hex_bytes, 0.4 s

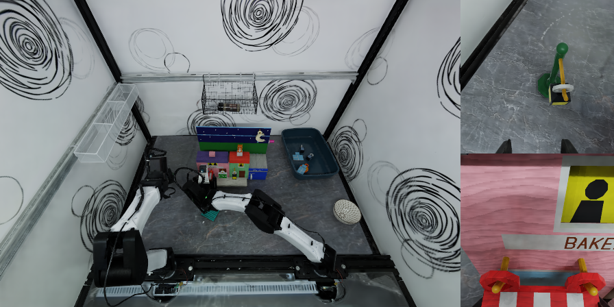R -124 829 536, 2 34 94, 100 -1 -2, 70. L -319 734 474, -33 70 63, 89 0 46, 36. Camera 890, 0 77 64, 100 0 0

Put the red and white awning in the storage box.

8018097E0800800800ACF80080080080080080096C
